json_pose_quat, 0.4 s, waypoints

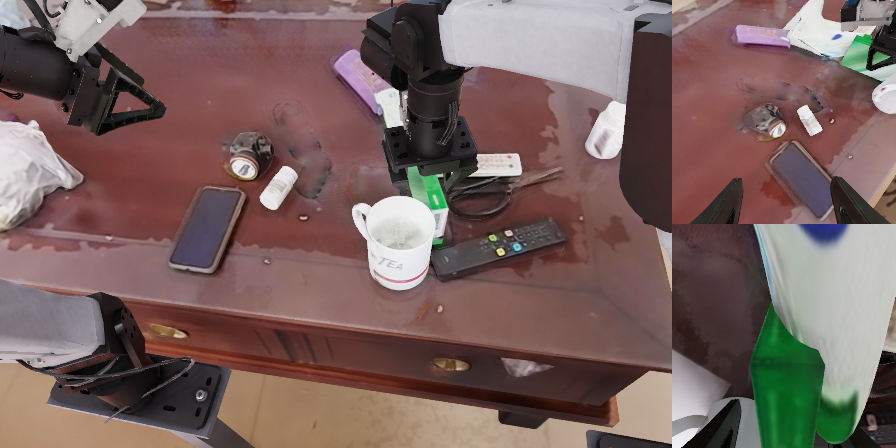R 307 -6 54, 0 0 -100, 33 -95 0, 60. L 269 324 218, 51 -48 -71, -68 -73 1, 63. Camera -109 -10 554, 55 18 -81, 19 -98 -9
{"right": {"position": [0.307, -0.006, 0.054], "rotation": [0.002, 0.986, 0.166, -0.001], "gripper": 0.060}, "left": {"position": [0.269, 0.324, 0.218], "rotation": [0.143, 0.861, -0.338, 0.353], "gripper": 0.063}}

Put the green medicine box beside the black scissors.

{"right": {"position": [0.304, -0.010, 0.060], "rotation": [0.006, 0.987, 0.161, -0.007]}, "left": {"rotation": [0.142, 0.861, -0.338, 0.354], "gripper": 0.064}}
